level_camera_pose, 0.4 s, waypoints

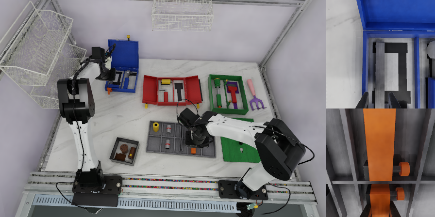R 162 829 291, -1 100 1, 100 1 -8, 19. L -278 804 677, 3 87 49, 100 0 -6, 23. Camera 853, 2 86 51, 100 -2 0
R540707323499600501600501492019 L431701419503587549600500494023

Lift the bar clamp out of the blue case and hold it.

R540707323500600501600500492000 L431708419504589544600499493022
